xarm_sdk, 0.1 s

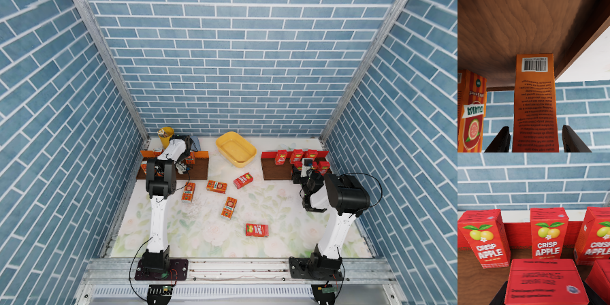R 462 -334 77, 98 1 -21, 2 -100 2, 58. L 459 399 77, -3 77 -64, -100 0 4, 50. Camera -116 51 890, 64 -1 -77, 0 -100 1
right.set_servo_cartesian([461.9, -334.2, 76.9, 175.2, -77.9, 5.6])
right.set_gripper_position(530)
left.set_servo_cartesian([459.1, 398.7, 76.5, 176.1, 50.0, -92.9])
left.set_gripper_position(457)

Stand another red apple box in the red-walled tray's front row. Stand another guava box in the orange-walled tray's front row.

right.set_servo_cartesian([457.2, -335.0, 73.6, 177.4, -76.6, 3.4])
right.set_gripper_position(536)
left.set_servo_cartesian([457.2, 396.5, 78.9, 176.0, 50.0, -93.0])
left.set_gripper_position(465)
